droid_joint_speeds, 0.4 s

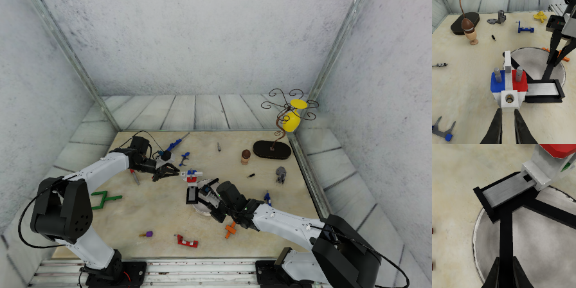R joints 46 78 35 -3 -10 -10, 223 -33 80, 35 60 -72, 86 -50 0, 15. L joints -7 102 71 -42 60 70, 340 113 158, 4 -88 -48, -100 -4 0, 11. Camera -55 -55 792, 66 -1 -75, -1 -100 0

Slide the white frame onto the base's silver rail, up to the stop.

[0.00, 0.00, 0.00, 0.00, 0.00, 0.00, 1.00, -0.04, 0.39, 0.56, -0.06, -0.06, -0.09, 1.00]
